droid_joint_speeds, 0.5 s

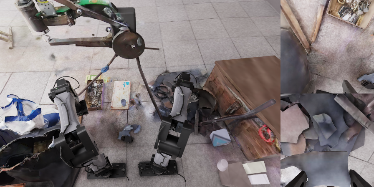R joints -23 92 77 -68 9 48, 277 -273 131, 5 -17 -98, -94 -33 1, 70. L joints 25 88 81 -77 1 5, 257 259 158, 7 3 -100, 35 -94 0, 46. Camera -108 -50 901, 55 -1 -84, -5 -100 -2

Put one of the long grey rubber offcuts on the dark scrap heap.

[0.05, 0.69, 0.48, 0.19, 0.03, 0.04, 0.31, -0.06, -0.10, -0.12, 0.11, 0.01, 0.17, 0.50]
